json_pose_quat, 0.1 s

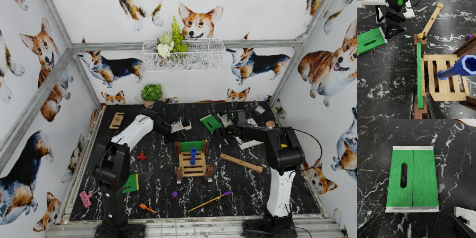R 504 -194 33, 60 33 -73, 48 -88 0, 94. L 367 39 156, 1 -71 -70, -100 -2 1, 18. Camera -130 61 891, 64 -1 -76, -3 -100 -1
{"right": {"position": [0.504, -0.194, 0.033], "rotation": [0.091, -0.901, -0.229, -0.358], "gripper": 0.094}, "left": {"position": [0.367, 0.039, 0.156], "rotation": [0.273, 0.660, -0.646, 0.271], "gripper": 0.018}}

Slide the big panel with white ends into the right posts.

{"right": {"position": [0.513, -0.185, 0.034], "rotation": [0.097, -0.894, -0.232, -0.371]}, "left": {"position": [0.368, 0.038, 0.157], "rotation": [0.274, 0.659, -0.646, 0.270], "gripper": 0.017}}
